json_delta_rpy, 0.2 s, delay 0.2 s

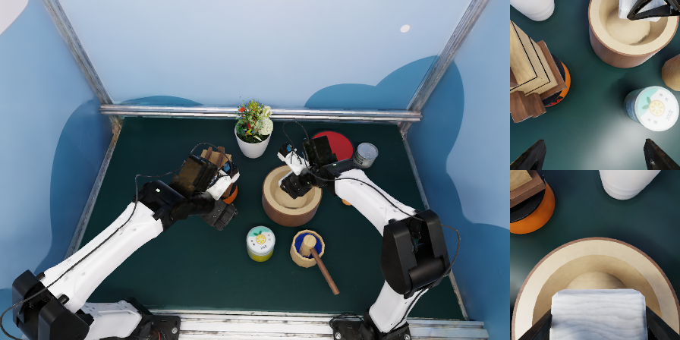R 413 -101 123, 41 39 -82, 70 -71 1, 74. L 283 101 200, 42 -35 -84, -65 -76 0, 86. Camera -80 7 901, 56 1 -83, 3 -100 1

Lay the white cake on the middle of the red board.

{"right": {"position": {"x": -0.2, "y": -0.1, "z": 0.4}, "grip": 0.34}, "left": {"grip": 0.92}}
